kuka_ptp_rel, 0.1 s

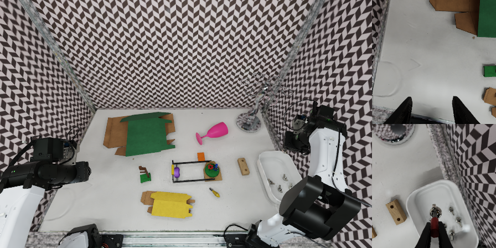R joints -32 94 91 -66 -5 -12, 325 -488 194, 34 -12 -93, -31 -95 1, 11. L joints 11 57 63 -71 -1 -1, 212 350 197, 39 9 -92, 21 -98 0, 51. Camera -42 -53 797, 64 0 -77, 0 -100 -1

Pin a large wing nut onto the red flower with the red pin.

R: PTP_REL {A1 3.06, A2 -1.13, A3 1.83, A4 -2.99, A5 0.41, A6 0.90}
R: GRIP(0.0)
L: GRIP(50.1)
